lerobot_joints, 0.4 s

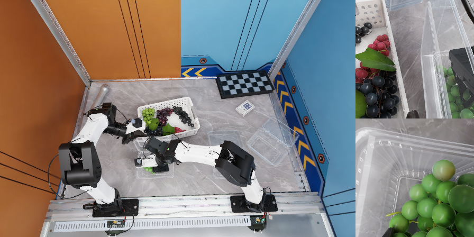R joints 64 118 84 -31 -14 -33, 174 139 42, -4 44 -90, 99 16 4, 43. L joints 2 98 68 -66 55 96, 288 176 147, -3 -82 -57, -100 3 0, 0. Camera -107 22 976, 50 0 -86, -3 -100 -1
{"right_j1.pos": 63.7, "right_j2.pos": 117.9, "right_j3.pos": 83.6, "right_j4.pos": -30.9, "right_j5.pos": -13.5, "right_j6.pos": -33.0, "right_grip.pos": 44, "left_j1.pos": 1.8, "left_j2.pos": 98.0, "left_j3.pos": 68.1, "left_j4.pos": -65.8, "left_j5.pos": 55.0, "left_j6.pos": 96.5, "left_grip.pos": 0}

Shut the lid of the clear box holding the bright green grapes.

{"right_j1.pos": 63.1, "right_j2.pos": 119.0, "right_j3.pos": 84.1, "right_j4.pos": -34.2, "right_j5.pos": -14.1, "right_j6.pos": -33.5, "right_grip.pos": 39, "left_j1.pos": 1.8, "left_j2.pos": 98.1, "left_j3.pos": 68.1, "left_j4.pos": -65.8, "left_j5.pos": 55.0, "left_j6.pos": 96.5, "left_grip.pos": 0}
